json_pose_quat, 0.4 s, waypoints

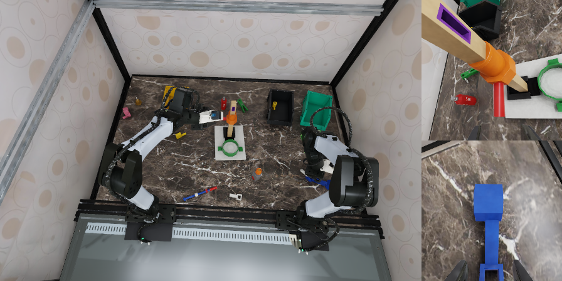R 183 -388 59, -23 -46 -86, -91 42 2, 41. L 359 69 194, 36 -72 -59, -88 -5 -47, 37. Camera -156 48 978, 46 3 -89, 5 -100 0
{"right": {"position": [0.183, -0.388, 0.059], "rotation": [0.229, 0.520, -0.812, 0.136], "gripper": 0.041}, "left": {"position": [0.359, 0.069, 0.194], "rotation": [0.105, 0.578, -0.680, 0.439], "gripper": 0.037}}

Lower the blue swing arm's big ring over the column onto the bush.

{"right": {"position": [0.169, -0.409, 0.019], "rotation": [0.236, 0.520, -0.810, 0.134], "gripper": 0.040}, "left": {"position": [0.359, 0.069, 0.193]}}
